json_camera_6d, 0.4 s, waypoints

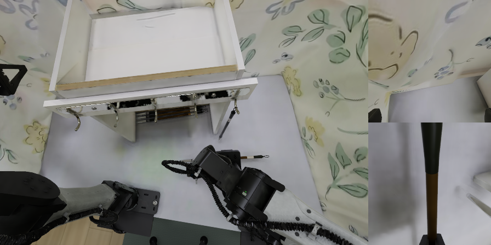R 129 118 534, 12 -12 99, -10 -99 -11, 6. L -436 -132 405, 15 -60 78, 99 11 -11, 94. Camera 614, -7 -33 -94
{"right": {"position": [0.129, 0.118, 0.534], "rotation": [-0.988, 0.081, 0.129, -0.095, -0.990, -0.105], "gripper": 0.006}, "left": {"position": [-0.436, -0.132, 0.405], "rotation": [0.018, -0.790, -0.612, 0.988, 0.107, -0.109], "gripper": 0.094}}

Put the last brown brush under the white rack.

{"right": {"position": [-0.033, 0.074, 0.573], "rotation": [-0.939, -0.262, 0.221, 0.158, -0.903, -0.399], "gripper": 0.000}, "left": {"position": [-0.436, -0.132, 0.405], "rotation": [0.019, -0.790, -0.613, 0.988, 0.108, -0.108], "gripper": 0.094}}
